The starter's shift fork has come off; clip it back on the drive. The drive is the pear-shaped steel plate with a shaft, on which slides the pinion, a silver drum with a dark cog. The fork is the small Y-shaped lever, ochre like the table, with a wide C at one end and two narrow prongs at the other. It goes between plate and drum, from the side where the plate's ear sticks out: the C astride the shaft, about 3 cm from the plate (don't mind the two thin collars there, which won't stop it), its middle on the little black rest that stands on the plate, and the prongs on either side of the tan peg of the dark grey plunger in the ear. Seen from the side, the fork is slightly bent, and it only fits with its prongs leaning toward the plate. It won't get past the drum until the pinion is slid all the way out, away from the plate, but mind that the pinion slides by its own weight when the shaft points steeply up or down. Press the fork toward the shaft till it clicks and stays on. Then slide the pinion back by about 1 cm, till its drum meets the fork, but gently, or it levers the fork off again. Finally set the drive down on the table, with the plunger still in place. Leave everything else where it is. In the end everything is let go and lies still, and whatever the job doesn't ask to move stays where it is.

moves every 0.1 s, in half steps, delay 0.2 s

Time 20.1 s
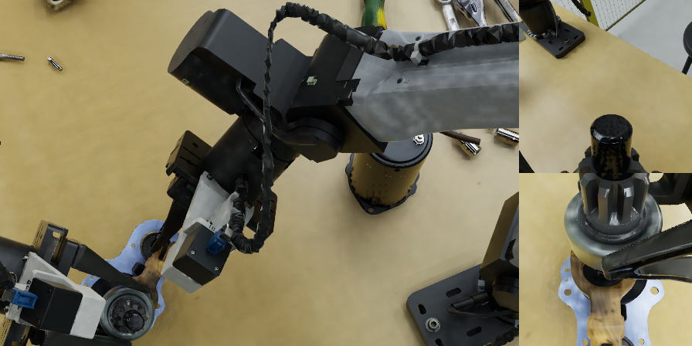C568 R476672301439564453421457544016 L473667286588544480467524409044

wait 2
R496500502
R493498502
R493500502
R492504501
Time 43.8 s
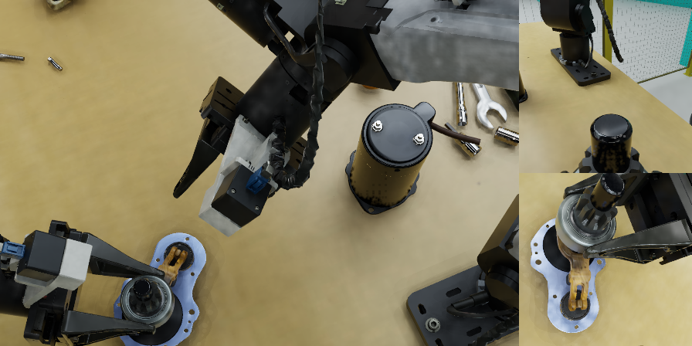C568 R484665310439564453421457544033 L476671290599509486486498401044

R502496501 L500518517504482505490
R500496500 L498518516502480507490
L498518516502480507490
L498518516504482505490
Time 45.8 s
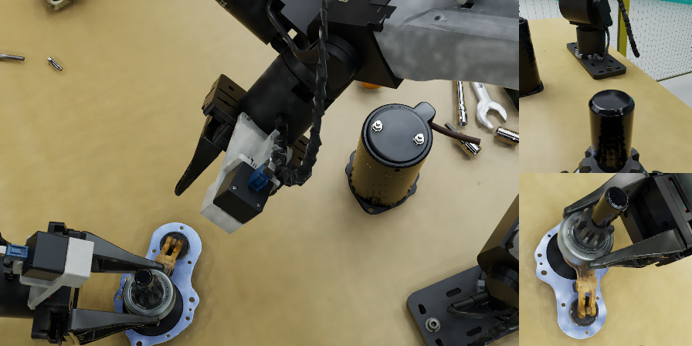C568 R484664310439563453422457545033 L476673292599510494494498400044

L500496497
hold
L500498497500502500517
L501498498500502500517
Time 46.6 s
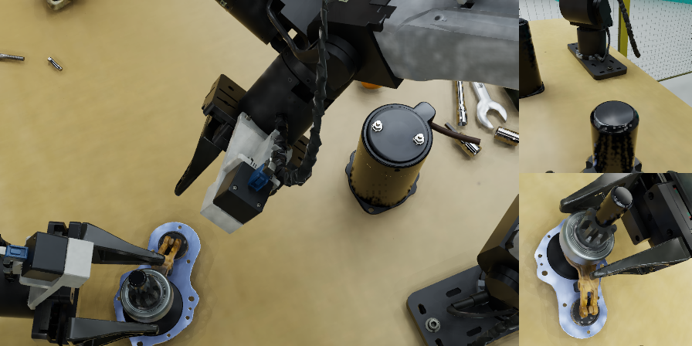C568 R484664310439563453422457545033 L476673293599510495495499400059

L490488500499502502500
L480478500499502504500
L461462498499502512500
L446456495496502519500
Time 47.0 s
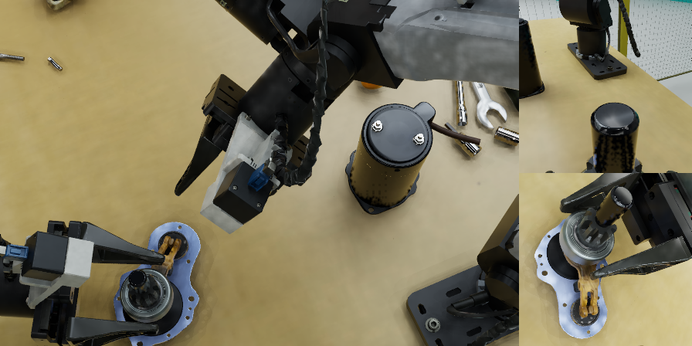C568 R484664310439563453422457545033 L476672293599511495495501400059

L442460484486502525500
L437466470477504530500
L447474465478504526500
L457478460480504520500
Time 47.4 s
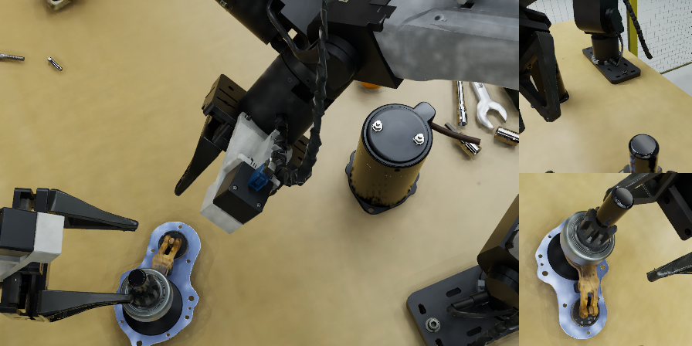C568 R484664310439563453422457545033 L471664298599516498496509400059

L470486457481504516500
L483498457481504508500
L493510462481504506500
L495510476485502504500
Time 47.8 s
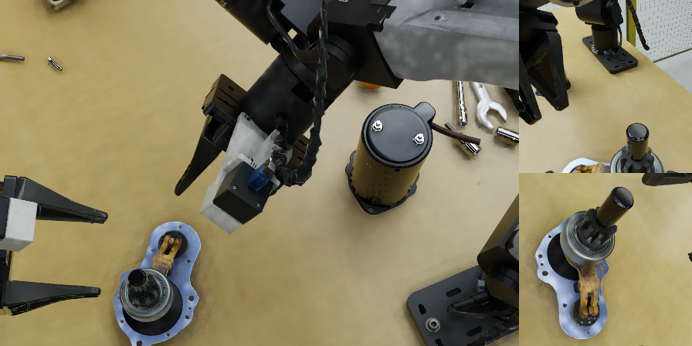C568 R484664310439563453422457545033 L466659297597524497495507400059

L498506486489500502500
L499504492492500501500
L499502494493500500500
L498502496
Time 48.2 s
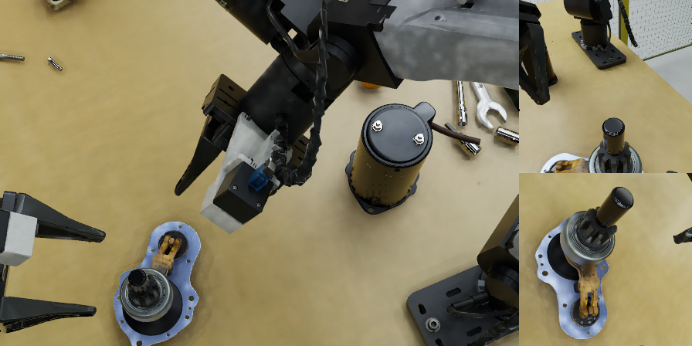C568 R484664310439563453422457545033 L465660294597525495494503400059

hold
hold
hold
hold
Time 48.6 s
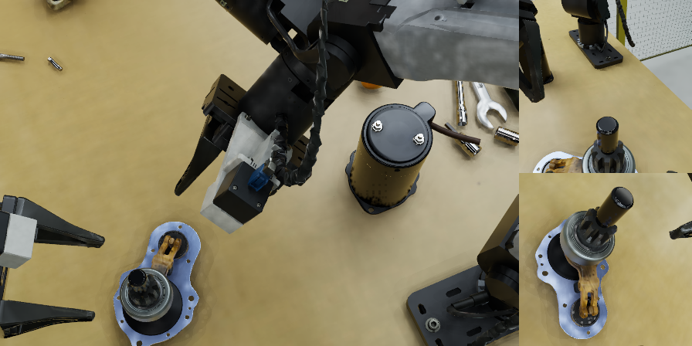C568 R484664310439563453422457545033 L465661293597526494494500400059

hold
hold
hold
hold
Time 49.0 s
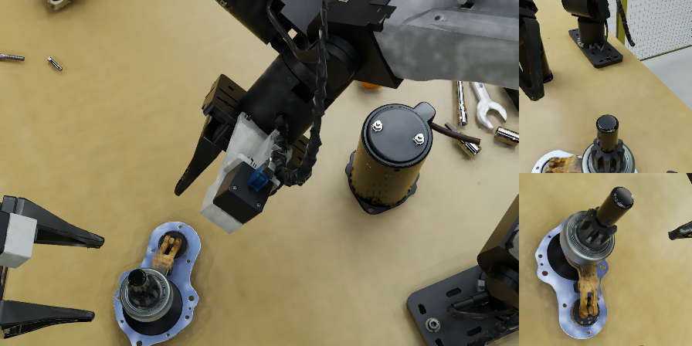C568 R484664310439563453422457545033 L465661293596526494494500400059

hold
hold
hold
hold
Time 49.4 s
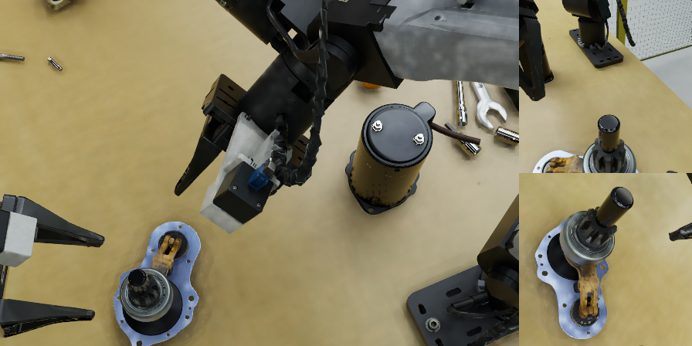C568 R484664310439563453422457545033 L465661293596526494494500400059

hold
hold
hold
hold
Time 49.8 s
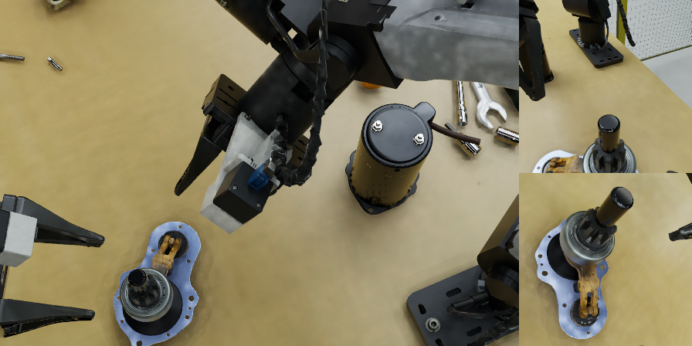C568 R484664310438563453422457545033 L465661293596526494494500400059

done
